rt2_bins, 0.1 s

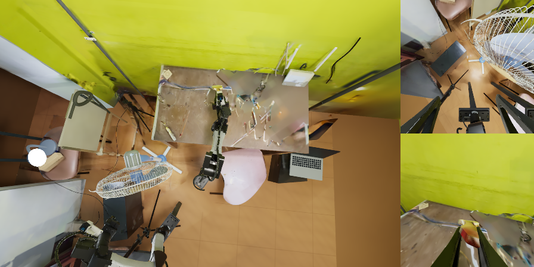R 241 -672 252, 67 -73 -15, -72 -69 11, 27. L 269 279 309, 44 1 -90, 3 -100 0, 93. Camera 73 -265 1254, 11 -14 -98, -80 -60 0

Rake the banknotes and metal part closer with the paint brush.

0 148 129 127 128 126 139 191 128 128 128 128 128 128 0
